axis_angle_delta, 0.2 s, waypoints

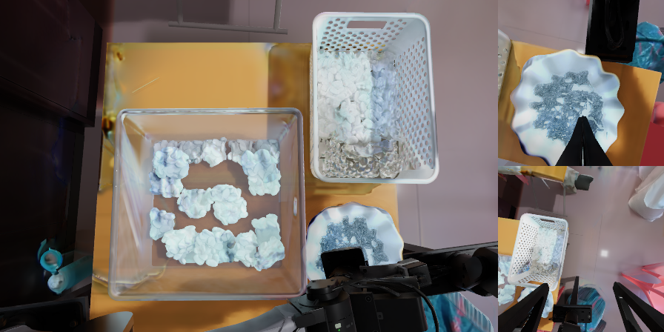R 278 -448 319, 47 1 -88, 1 -100 0, 92. L 35 -202 52, 5 -42 -91, -100 -9 -1, 1. Camera 165 -30 651, 13 -1 -99, -13 -99 0

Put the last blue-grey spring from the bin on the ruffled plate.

right position: 0.0 0.0 0.0
left position: -0.7 -0.8 -1.1; rotation: -0.83 0.25 0.50 1.9; gripper: 0.0
